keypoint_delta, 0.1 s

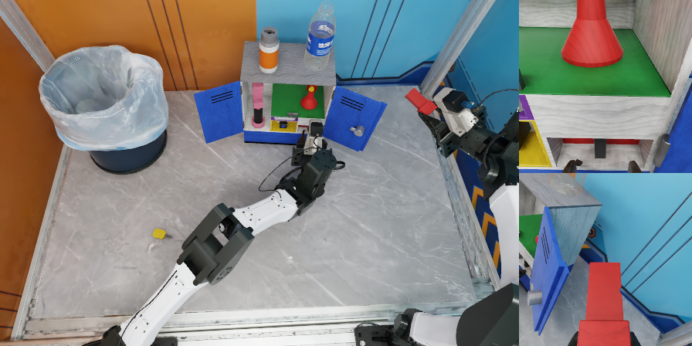R 359 558 442, -46 29 84, 72 -43 55, 28. L 142 770 527, 6 16 99, 100 -1 -6, 33. Camera 860, 0 88 47, 100 0 0

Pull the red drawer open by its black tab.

R500500500507495506493504495 L498501502497504500506503500
